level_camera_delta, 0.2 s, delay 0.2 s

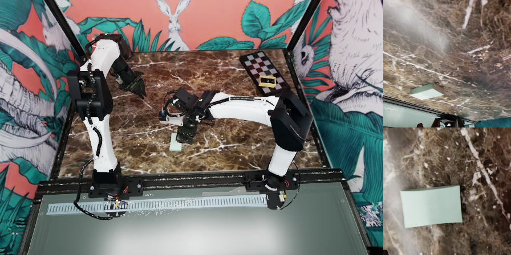R -32 748 383, -33 94 11, 15 -6 99, 95. L -200 717 529, 42 87 -26, 57 -3 82, 16. Camera 844, 1 88 47, 100 -1 0

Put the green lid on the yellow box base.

R494497482495492497501 L500500500500500500501
